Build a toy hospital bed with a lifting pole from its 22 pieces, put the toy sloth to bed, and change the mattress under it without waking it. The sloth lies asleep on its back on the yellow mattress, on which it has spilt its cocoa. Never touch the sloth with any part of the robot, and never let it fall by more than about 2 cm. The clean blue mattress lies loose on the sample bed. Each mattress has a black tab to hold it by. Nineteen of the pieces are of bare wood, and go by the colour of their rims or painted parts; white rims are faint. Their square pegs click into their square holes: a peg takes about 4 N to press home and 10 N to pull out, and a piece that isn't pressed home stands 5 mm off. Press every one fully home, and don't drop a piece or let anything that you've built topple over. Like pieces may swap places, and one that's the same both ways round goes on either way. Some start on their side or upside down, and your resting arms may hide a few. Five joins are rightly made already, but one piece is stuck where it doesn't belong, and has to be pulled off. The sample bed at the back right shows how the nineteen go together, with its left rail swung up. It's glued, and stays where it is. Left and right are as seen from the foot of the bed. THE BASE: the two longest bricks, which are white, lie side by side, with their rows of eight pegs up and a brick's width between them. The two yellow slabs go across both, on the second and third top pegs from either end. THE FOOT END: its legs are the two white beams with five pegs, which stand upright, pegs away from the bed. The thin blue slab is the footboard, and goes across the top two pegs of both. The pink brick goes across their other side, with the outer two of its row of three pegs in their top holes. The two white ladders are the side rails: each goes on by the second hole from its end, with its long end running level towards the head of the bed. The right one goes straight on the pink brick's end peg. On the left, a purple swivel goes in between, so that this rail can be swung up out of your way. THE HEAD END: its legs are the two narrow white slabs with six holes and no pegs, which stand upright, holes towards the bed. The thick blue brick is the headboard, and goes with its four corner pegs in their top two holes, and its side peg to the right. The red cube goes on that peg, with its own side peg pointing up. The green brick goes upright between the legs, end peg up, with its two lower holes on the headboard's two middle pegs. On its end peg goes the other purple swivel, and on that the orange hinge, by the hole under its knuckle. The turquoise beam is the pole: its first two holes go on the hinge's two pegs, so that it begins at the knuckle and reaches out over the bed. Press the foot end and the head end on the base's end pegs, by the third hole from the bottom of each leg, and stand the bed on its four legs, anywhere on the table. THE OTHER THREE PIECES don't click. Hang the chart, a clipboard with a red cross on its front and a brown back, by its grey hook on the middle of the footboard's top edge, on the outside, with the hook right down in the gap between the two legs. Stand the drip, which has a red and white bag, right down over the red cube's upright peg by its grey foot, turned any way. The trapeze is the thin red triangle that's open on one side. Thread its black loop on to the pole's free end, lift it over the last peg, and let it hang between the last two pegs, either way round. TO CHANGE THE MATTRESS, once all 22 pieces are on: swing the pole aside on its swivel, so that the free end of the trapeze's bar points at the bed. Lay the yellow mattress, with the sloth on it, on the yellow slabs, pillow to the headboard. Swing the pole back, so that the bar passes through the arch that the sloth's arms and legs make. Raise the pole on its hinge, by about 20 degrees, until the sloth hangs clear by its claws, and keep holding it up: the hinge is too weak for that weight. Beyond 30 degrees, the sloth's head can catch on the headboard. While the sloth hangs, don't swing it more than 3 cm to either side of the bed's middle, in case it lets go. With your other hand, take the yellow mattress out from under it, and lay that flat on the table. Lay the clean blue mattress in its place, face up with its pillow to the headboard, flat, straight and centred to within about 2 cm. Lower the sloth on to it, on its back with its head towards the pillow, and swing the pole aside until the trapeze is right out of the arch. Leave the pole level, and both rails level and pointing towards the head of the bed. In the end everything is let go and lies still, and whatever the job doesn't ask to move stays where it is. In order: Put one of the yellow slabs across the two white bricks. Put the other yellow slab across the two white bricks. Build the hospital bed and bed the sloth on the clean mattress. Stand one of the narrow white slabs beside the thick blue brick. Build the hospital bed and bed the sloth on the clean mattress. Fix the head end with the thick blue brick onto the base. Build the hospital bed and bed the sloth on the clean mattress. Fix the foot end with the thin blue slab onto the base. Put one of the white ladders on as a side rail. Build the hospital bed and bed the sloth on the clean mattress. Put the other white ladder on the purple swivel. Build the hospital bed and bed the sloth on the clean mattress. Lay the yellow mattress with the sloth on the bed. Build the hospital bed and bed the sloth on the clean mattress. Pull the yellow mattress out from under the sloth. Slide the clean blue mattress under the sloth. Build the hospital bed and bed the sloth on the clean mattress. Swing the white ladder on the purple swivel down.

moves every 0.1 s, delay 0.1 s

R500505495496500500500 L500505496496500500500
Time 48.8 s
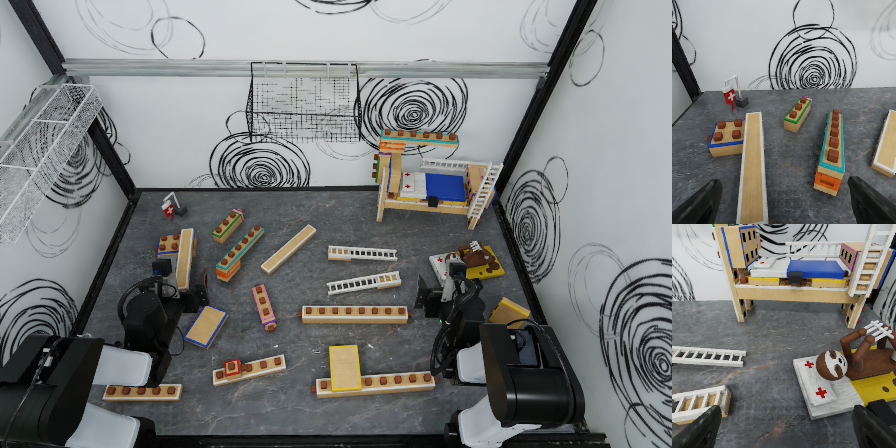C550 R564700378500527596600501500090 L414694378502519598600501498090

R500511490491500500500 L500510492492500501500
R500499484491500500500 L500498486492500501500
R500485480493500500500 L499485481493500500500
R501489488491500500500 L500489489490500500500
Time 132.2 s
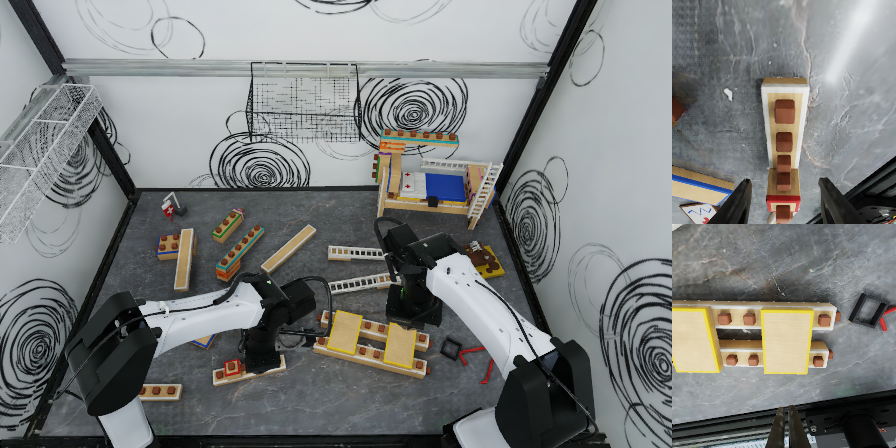C550 R538689341501600499597499477000 L459712332478598496523501403048

L497500498
L497507499
L497514499500500500500
L497517499
L499517500
L502515503
L502515503
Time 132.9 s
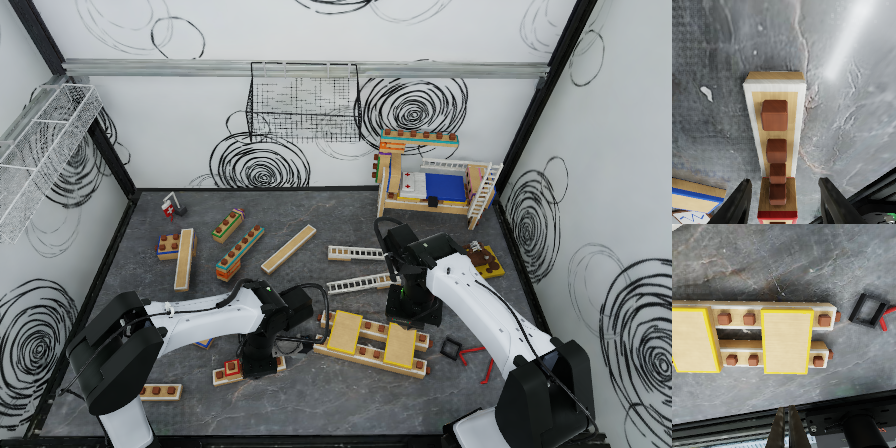C550 R538689341501600499597499477000 L457716330477597495523500403048

L502514504
L502511504501500499500
L502509504
L501509503
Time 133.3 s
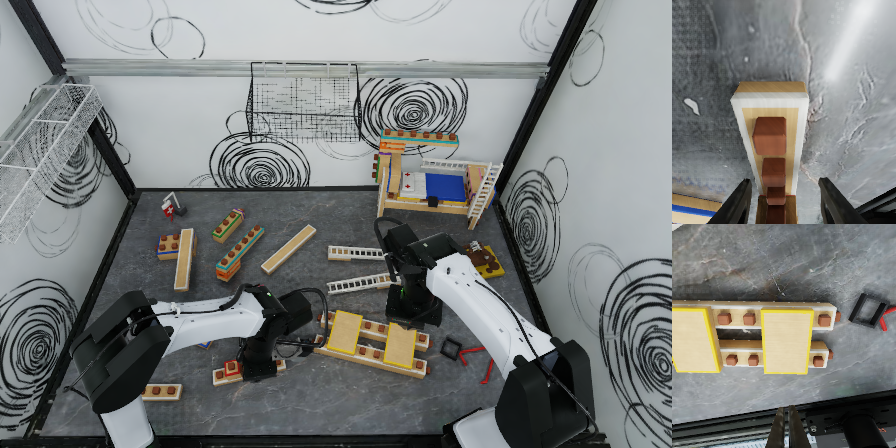C550 R538689341501600499597499477000 L457720330477597495522501403048

L499509502500499500500
L499509501
L499508502
L500506502
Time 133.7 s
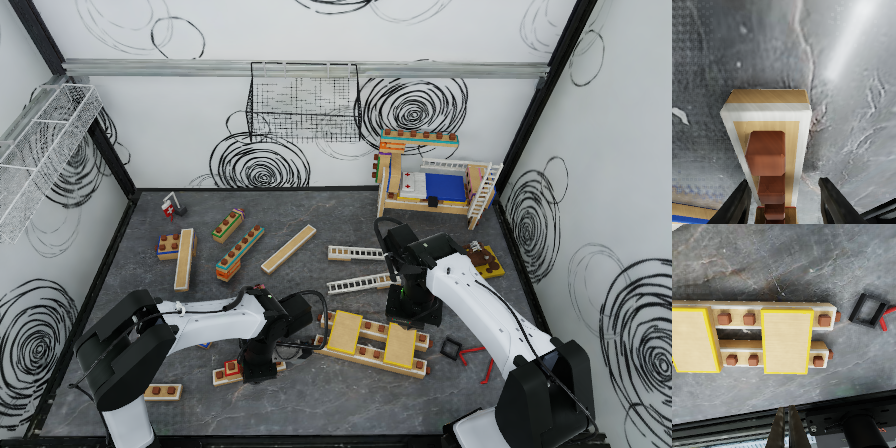C550 R538689341501600499597499477000 L456722330476597495522500403048

L500504503
L501503503
L501502503
L500502503
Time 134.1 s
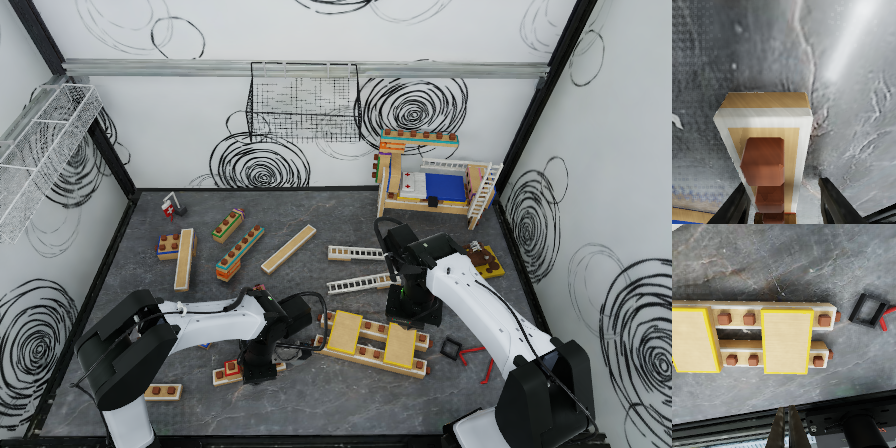C550 R538689341501600499597499477000 L456723330476597495522500403048

L500502503
L500502503
L500502503
L500502502
L500502502
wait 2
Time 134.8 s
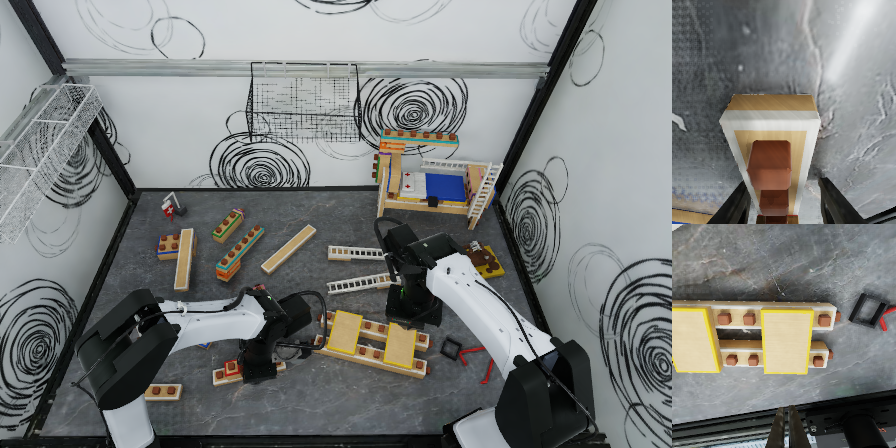C550 R538689341501600499597499477000 L456723330477597495523501403048

L500501501500500500460
L500501500500500500460
L500500500500500500470
L500500500499500500470
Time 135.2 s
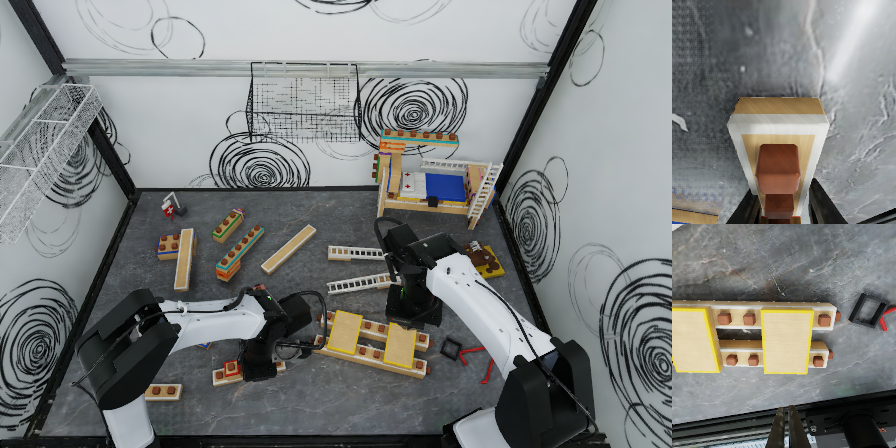C550 R538689341501600499597499477000 L456723330477597495523501403032

L500500500499500500470
hold
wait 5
R495499513506505503540 L499494498499500501490
R490498526513511505540 L497488497499500502490
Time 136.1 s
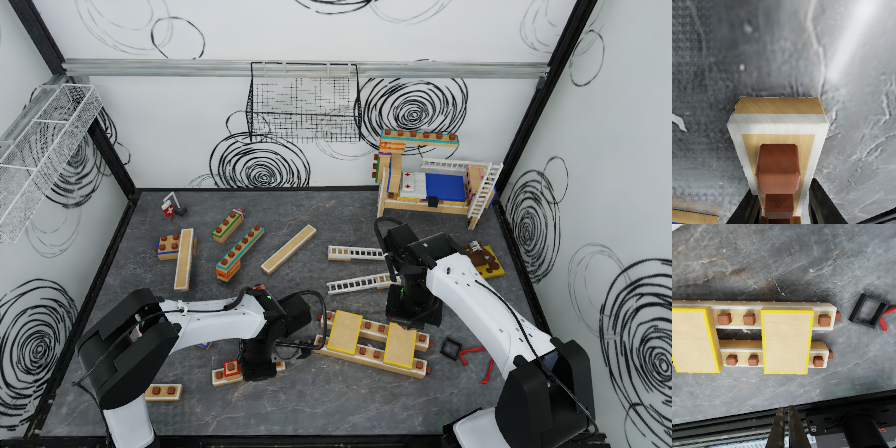C550 R538689341501600499597499477007 L456723330477597495523500403032

R484494538520516508540 L496480497
R480490546525520511525 L497472497499500502490
R477482552529523515517 L500464502502499500490
R474476555531525518505 L502457507505499498490
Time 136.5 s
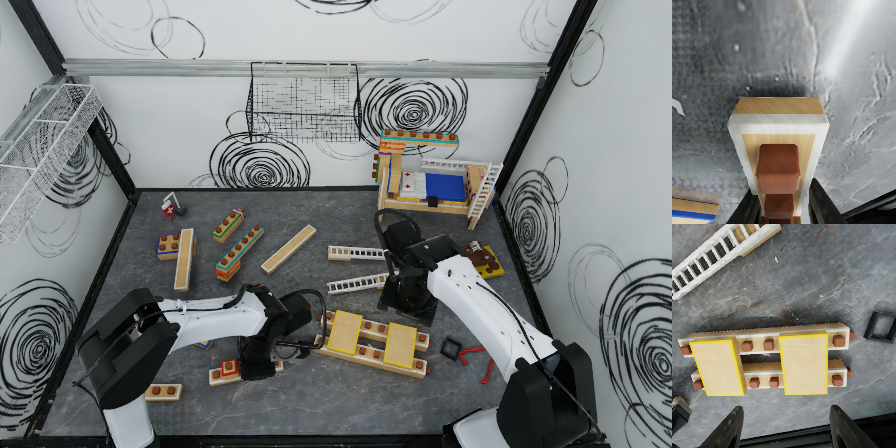C550 R535688349496599515593509464060 L455720330474596492523499403032

R472470555531525521500 L505451517512497495490
R471464555531525523500 L507449527518496493490
R472458552530524525500 L507445533522494492490
R472453549530523528500 L507441537525492492490
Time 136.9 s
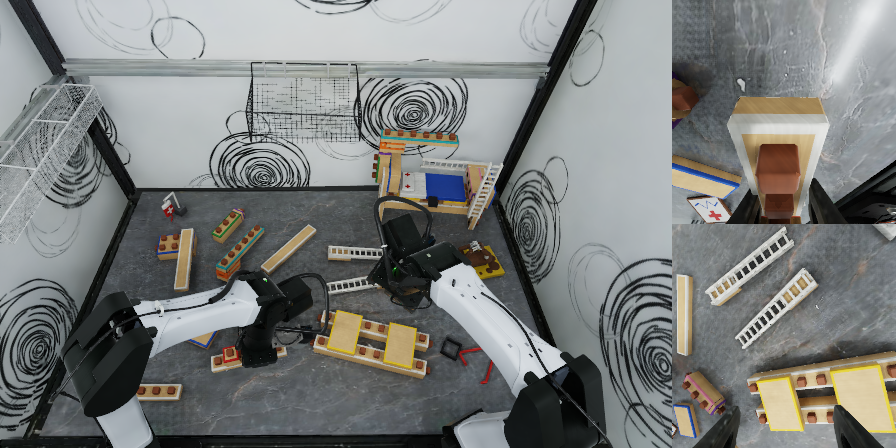C550 R529682363487590542579535450063 L458709335478598501524506403032

R474447545529522530500 L505434538527490490490
R475443541529521532500 L503428539529489489490
R476437538528519534500 L498423537530488488490
R477434534527518535500 L496419535530487487490
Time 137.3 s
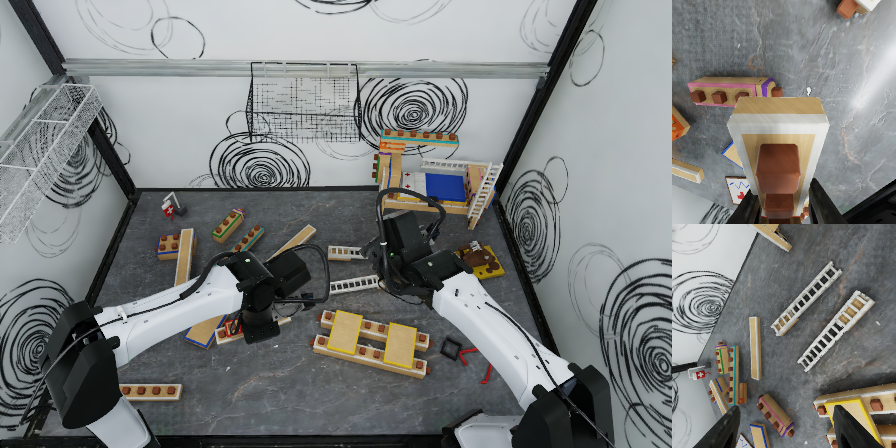C550 R523671373478572565556564447063 L461692346486597522532525409032

R480430529526516537500 L492417531530486486490
R481429525526514538500 L489415529531485485490
R484430519524512537500 L485414526531484484490
R486430515523510536500 L482413523531482483490
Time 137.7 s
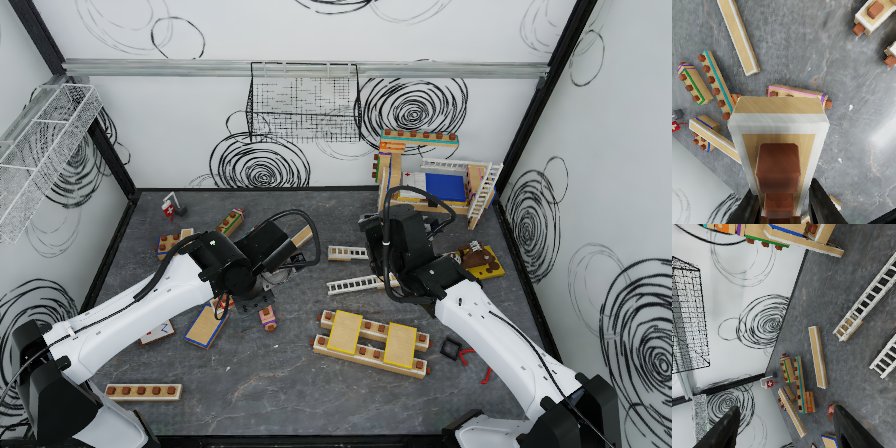C550 R518657380471549582525587457063 L459672355493589544545542421032

R488436511520507532500 L478411521532480480490
R490443508518505528500 L475410519532478478490
R491459511514503520500 L473411517532475475490
R490472514510501513500 L473411517533474472490
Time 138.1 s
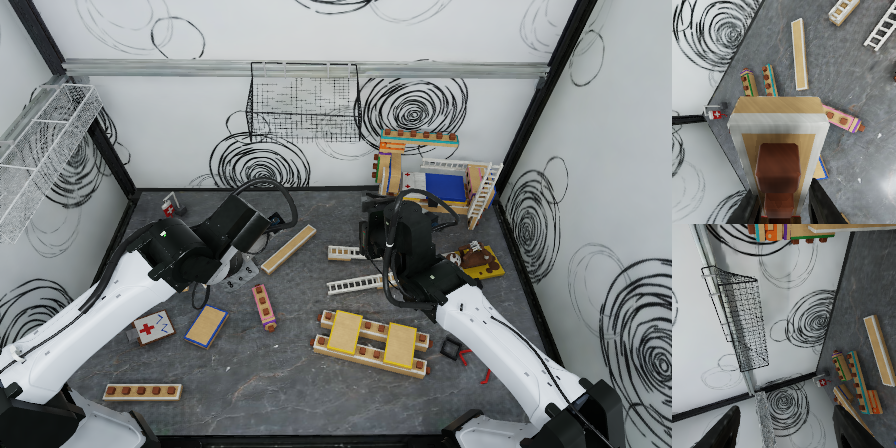C550 R515644384468529590498595469063 L454650361496577564563552442032

R492481512507500508500 L475419518531472468490
R493488509505500505500 L476425519530472466490
R495485506506500504500 L481436523528471463490
R496481504506500504500 L485445526527472461490
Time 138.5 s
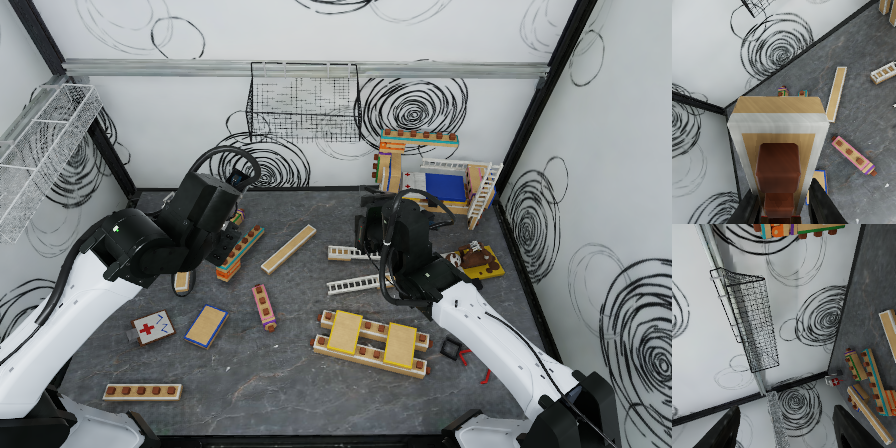C550 R514643386468525591493595471063 L447633367494562578585545471032

R496482504506500504500 L493456531525473458490
R496483504506500504500 L500464535523474457490
R496483504506500504500 L510473539521477455490
R496483504506500504500 L518480541519480454490
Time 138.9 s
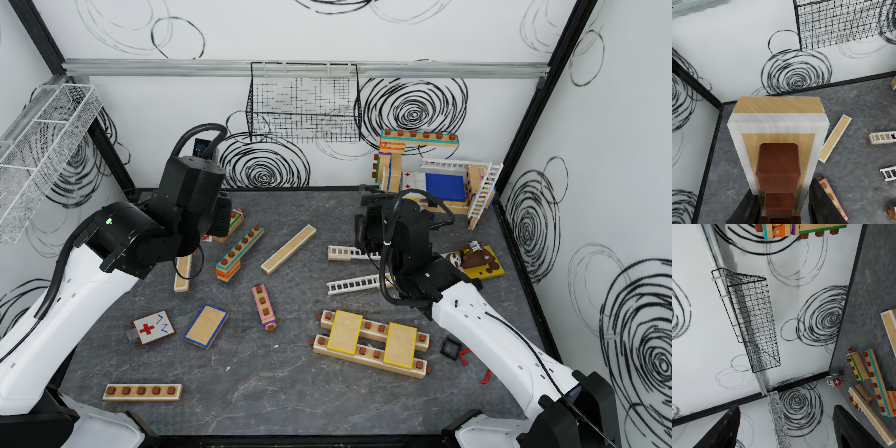C550 R514642386468525591492595471063 L444628376490552585598518500032

R496483504506499504500 L525481540519484453490
R496483504506499504500 L531481538518487451490
R496485503505499503500 L538483536517490450490
R497487503504499503500 L543486535515492450490
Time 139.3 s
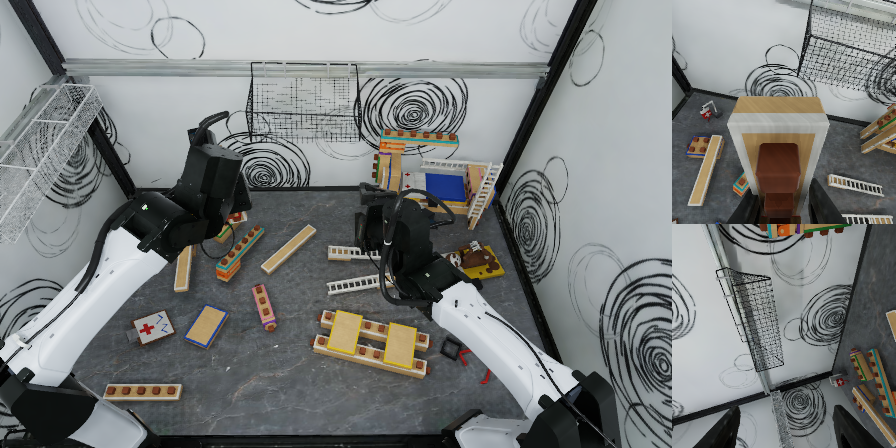C550 R513641386468523592491596473063 L451630387493547588597482517032

R497488503504499502500 L548488532513495450490
R497488503504499502500 L552487529512497449490
R497488503504499502500 L557487525511500449490
R497488503504499502500 L560486523509501449490
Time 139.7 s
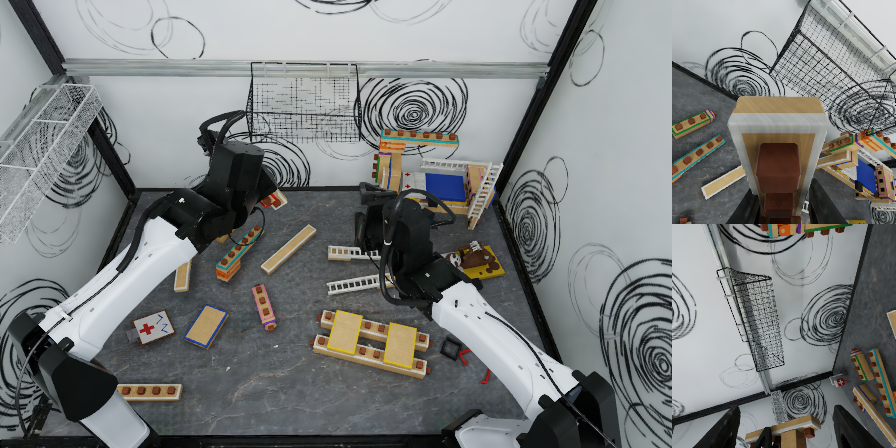C550 R513641386468523592491596473063 L463635398504544590580445523032

R497488503504499502500 L564488519507503450490
R497489502504499502500 L565489516505504450490
R497490501503499502500 L562488513505504453490
R498493501 L558485510504505456490
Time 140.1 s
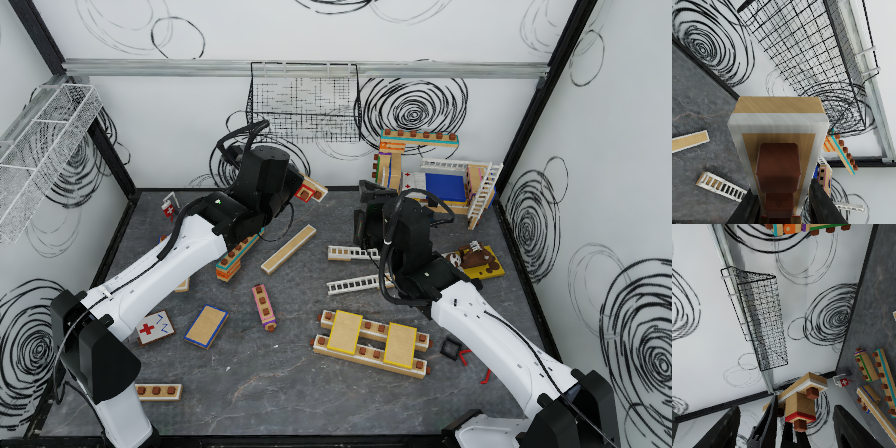C550 R513640387467521592490596475063 L479642404520541589554419525032

R498495500 L551484507504504461490
R498496500 L546485505503504465490
R498497500 L539483502503504471490
R498497500 L534482501504504475490
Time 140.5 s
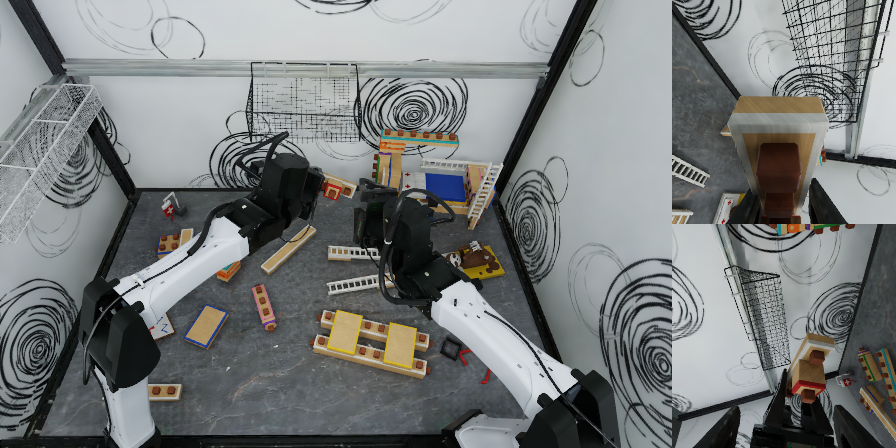C550 R513639387467520592490596476063 L492647407532537587529408528032

R498497500 L525477499505503480490
R498497500 L518473498507502484490
R498497500 L513471497507501488490
R499497500 L511472497507501490490
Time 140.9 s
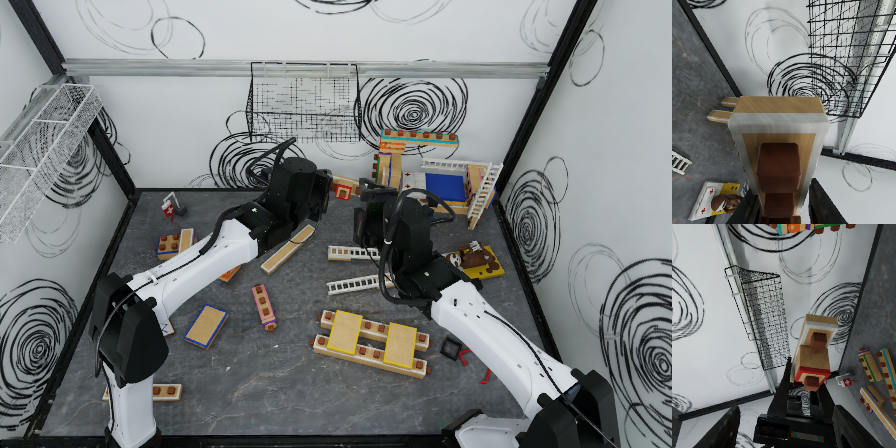C550 R513639387467519592489597476063 L497649408537535586519406530032

R499498500 L510474497507501491490
R499498500 L509474497507501491490
R499498500 L509474497507501491490
R498498499 L509474497507501492490
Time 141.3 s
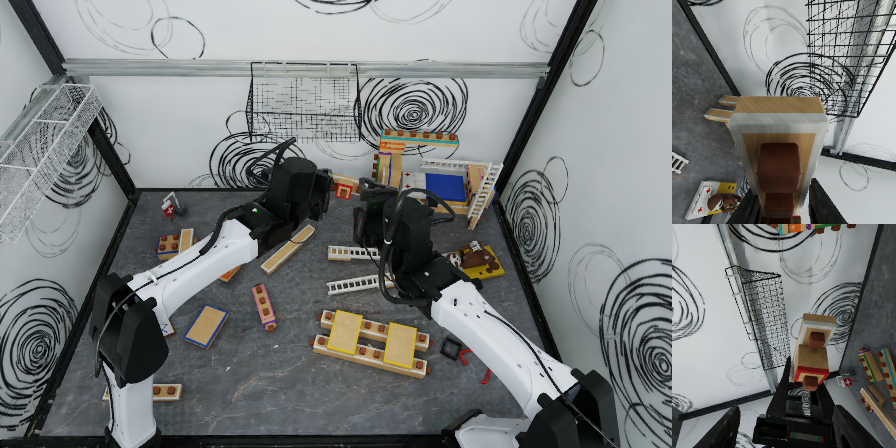C550 R513639387467519592489597476063 L497649408537534586517406530032

R498498500 L509474497507502492490
R499498500 L509474497507502492490
L509474497507501492490
L509474497507501492490
L509474498507501492490
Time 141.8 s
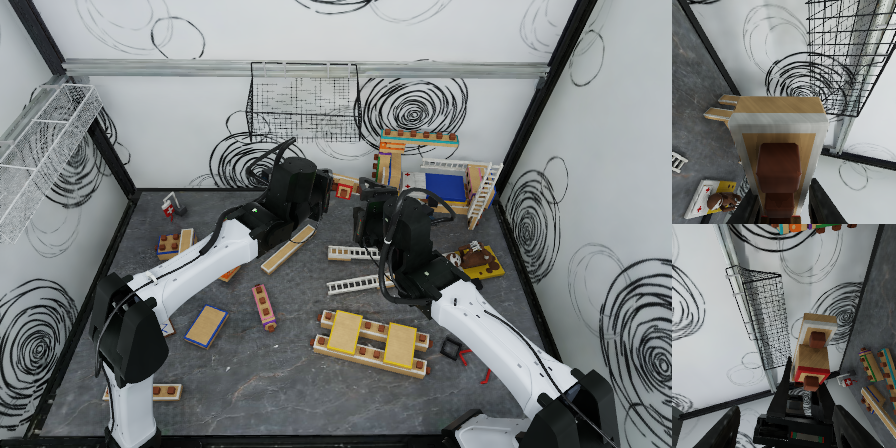C550 R513638387467519592489597476063 L498649408538534586517406530032

L509474497507501492490
L509474497507501492490
L509474497507501492490
L508474498507501492490
L509474498507501492490
L508476498507501493490
L506477498507501493490
L506477498506501494490
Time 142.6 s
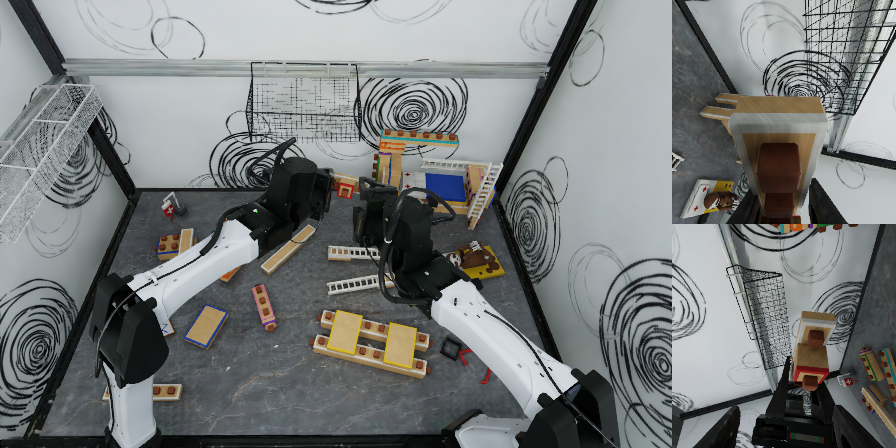C550 R513638387467519592489597476063 L498648408538533586516406529032

L506478498506501494490
L505480498506501494490
L505480498506501494490
L505480498506501494490
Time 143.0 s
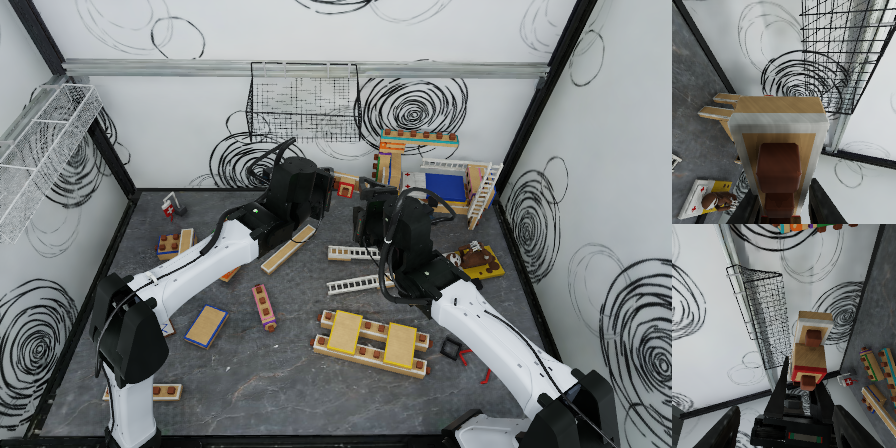C550 R513638387467519592489597476063 L498647408539532586515405528032

L505480497505501495490
L505481497505501495490
L505483497504501495490
L504483498504501495490
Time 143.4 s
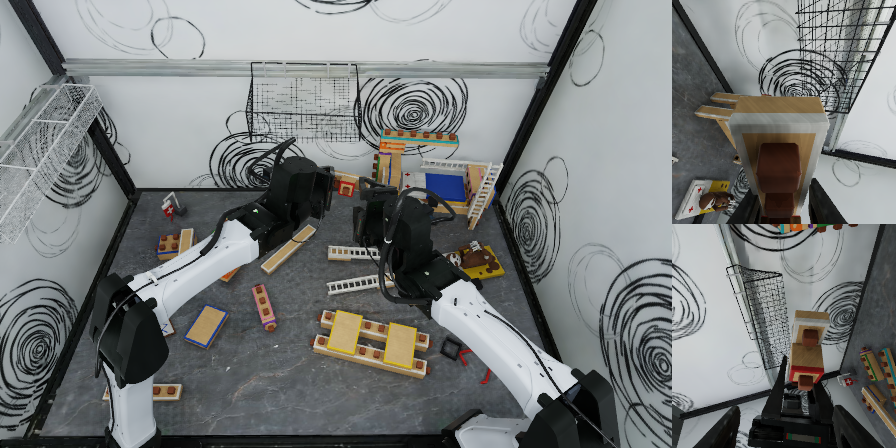C550 R513638387467519592489597476063 L499647408539531587515405528032

L503483498504500495490
L503483498504500496490
L503483498504500496490
L503483498505500496490
L503483498505500496490
L503483499504500496490
L502484499504500496490
L502484499504500496490
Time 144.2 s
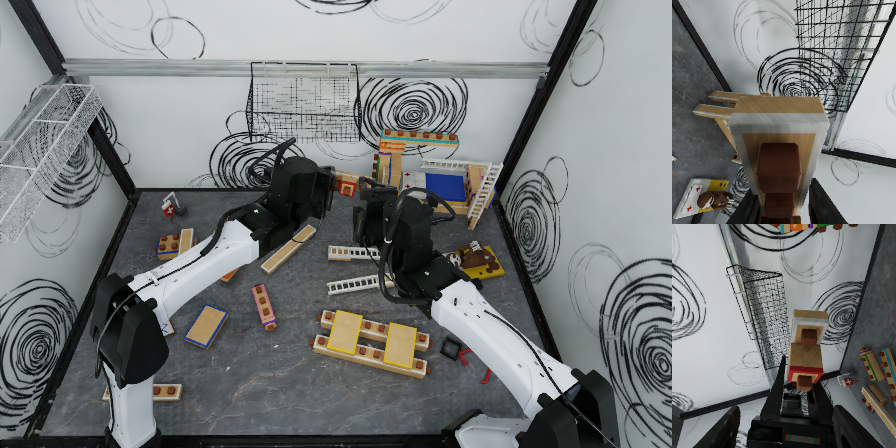C550 R513638387467519592489597476063 L499646408539531587514405527032

L502484498504500496490
L502484499504500496490
L502484499504500496490
L502484499504500496490
L502484498504500496490
L502484499504500496490
L502485498504500496490
L502486498503500497490
L502486498503500497490
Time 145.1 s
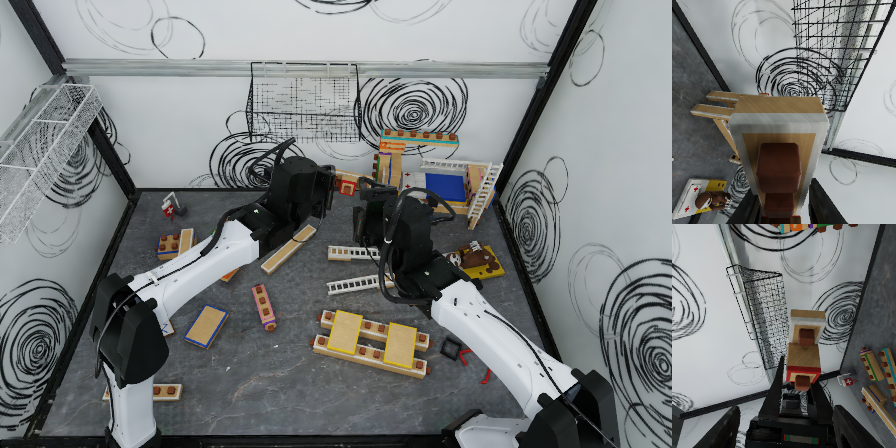C550 R513638387467519592489597476063 L499646408540530587513405527032

L501487498503500497490
L501487499503500497490
L501487499503500497490
L501487498503500497490
L501487498503500497490
L501487499503500497490
L501487499503500497490
L501487498503500497490
L501487499503500497490
L501487499503500497490
L501487498503500497490
L501487498503500497490
L501487499503500497490
L501487499503500497490
L501487498503500497490
L501487498503500497490
L501487499503500497490
L501487499503500497490
L501487499503500497490
L501487498503500497490
R497504501499499502500 L501487498503500497490
R494509503497498504500 L501487498503500497490
R493512504497498504500 L501488498503500497490
R494514504496498504500 L500489498503500498490
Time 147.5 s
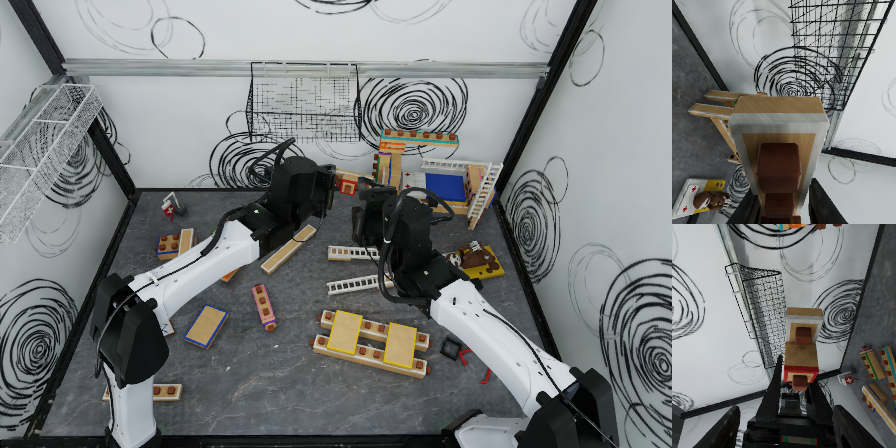C550 R512639387466519592488596476063 L500645408540529587513404526032

R495511505497499502500 L500489498502500498490
R496509506 L500490498
R495508510 L500490498
R494505514 L500490498
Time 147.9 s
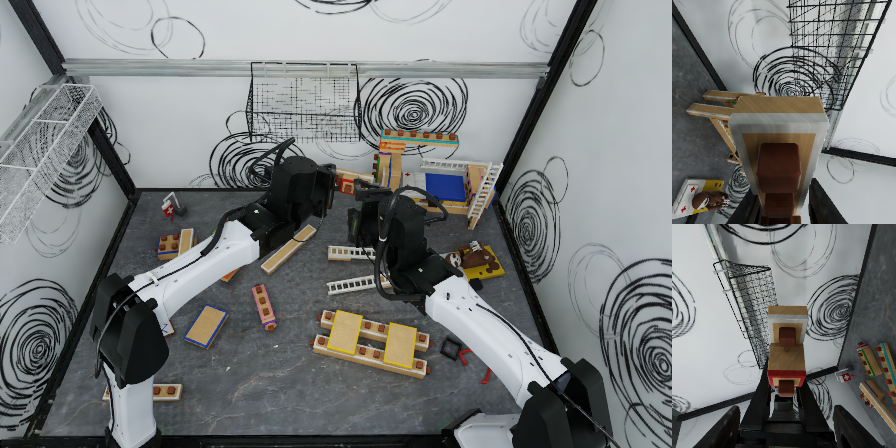C550 R510642389464521591488596473063 L500645408540529587513404526032

R493502515 L500490498
R494501514 L500490498
R495500512 L500490499
R497499509 L499490499
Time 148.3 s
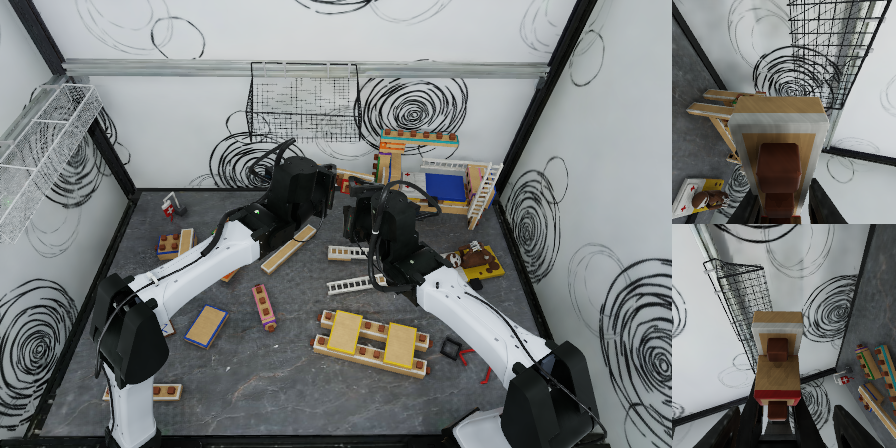C550 R508644393464522591488595472063 L500645408540529587512404526032

R498499508 L499491499
R498500508 L499493499
R498501508 L498493499
R497501508 L498493499
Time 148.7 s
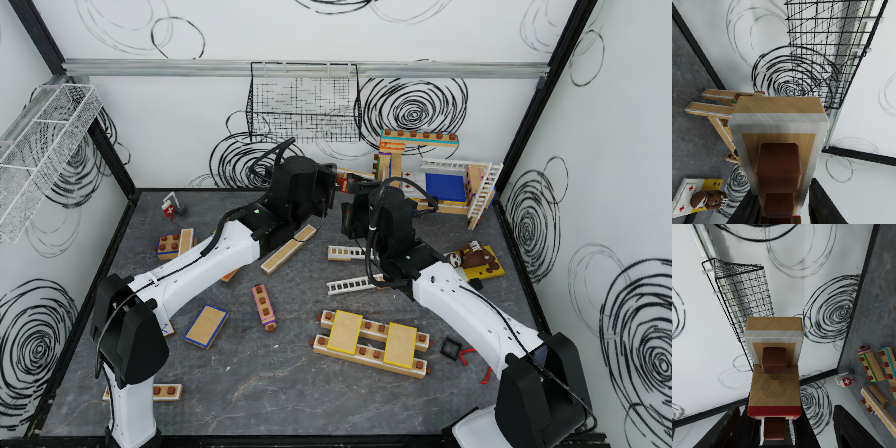C550 R507644396464522591488595472063 L500644408540528587512404525032

R498500507 L498493499
R498499504 L498493499
R499499503 L499493499
L499493499
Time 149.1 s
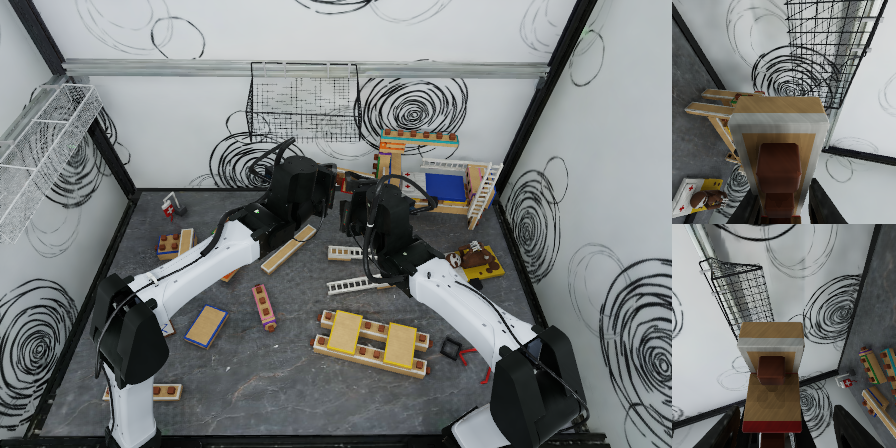C550 R506645398464522591488595472063 L500644408540528587512404525032

L498493499
L498493499
L499493499
L499493499
L498493499
L499493499
